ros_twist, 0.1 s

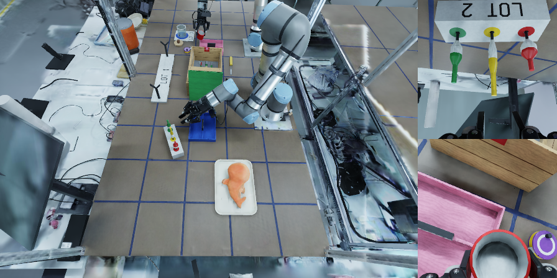R 506 -356 119, 5 46 -89, 92 33 22, 58. L 576 578 224, 81 32 -49, -37 93 0, 33. Camera 455 1131 1014, -2 -48 -87, -100 -1 3

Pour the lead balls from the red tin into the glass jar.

right_twist: {linear: {x: -0.117, y: 0.093, z: -0.039}, angular: {x: 0.25, y: 0.38, z: -0.51}}
right_gripper: {position: 0.018}
left_twist: {linear: {x: 0.000, y: 0.000, z: 0.000}, angular: {x: 0.00, y: 0.00, z: 0.00}}
left_gripper: {position: 0.032}
